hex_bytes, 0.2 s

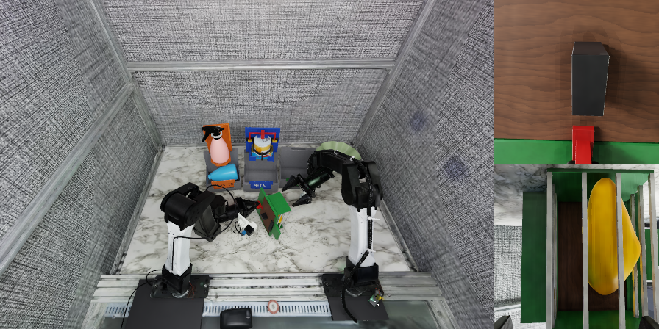R 169 739 467, -83 40 -38, 41 -1 -91, 79. L 26 774 449, 92 12 38, -12 99 -4, 8. Camera 856, -1 75 66, 100 2 0

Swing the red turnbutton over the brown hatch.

800800800800800800256800800800804811804B25
